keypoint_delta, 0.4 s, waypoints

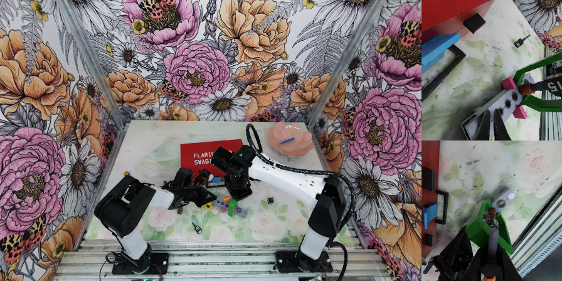R 100 721 340, 0 100 0, 43 0 -90, 21. L 18 833 381, 85 51 11, 44 -57 -70, 4. Camera 881, 1 76 65, 100 -1 0

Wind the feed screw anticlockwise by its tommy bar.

R499500500497500482507499518 L496511496491516502493511494
